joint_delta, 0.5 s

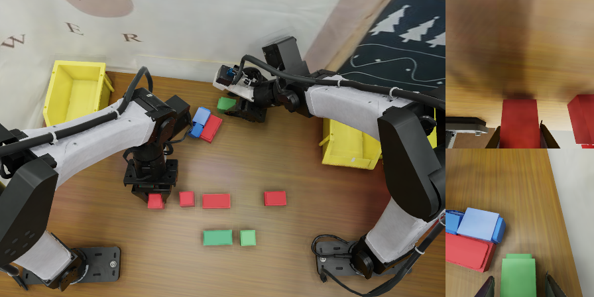R joints 25 113 63 -9 -33 -41, 356 -37 38, 16 69 -71, 97 -23 0, 44. L joints -40 108 64 -72 18 -34, 135 133 38, -50 3 -86, -2 -100 -2, 31. Camera 49 -2 728, 27 -2 -96, -2 -100 1

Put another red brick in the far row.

R501513494515504492456 L496502505507499507514
